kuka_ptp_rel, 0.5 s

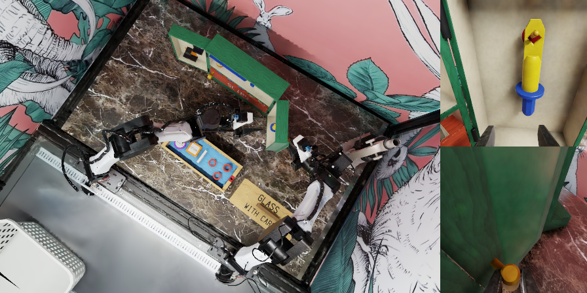R joints -11 119 87 -38 -68 -69, 456 -240 137, 31 87 -38, 94 -34 -1, 16. L joints -37 132 77 51 20 2, 457 -115 130, 54 -84 -7, -84 -54 1, 38. Camera 203 -116 1229, 10 7 -99, 53 -85 0

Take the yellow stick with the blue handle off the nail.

R: GRIP(11.7)
L: PTP_REL {A1 -0.08, A2 0.21, A3 0.08, A4 0.22, A5 -0.26, A6 0.02}
L: GRIP(39.3)
